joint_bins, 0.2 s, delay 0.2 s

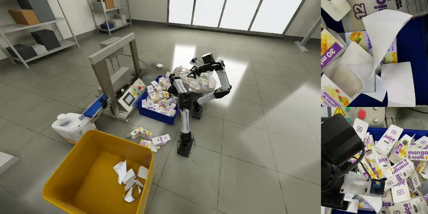R joints -9 51 107 -89 -6 -10, 143 -224 440, 85 -2 -53, 2 -100 7, 95. L joints -54 118 119 -72 5 45, 261 -168 194, 11 -31 -94, -97 15 -17, 66. Camera -44 810 1017, 30 -65 -70, -91 -42 0

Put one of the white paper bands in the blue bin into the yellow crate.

128 128 128 128 128 128 255 129 129 128 129 129 136 179
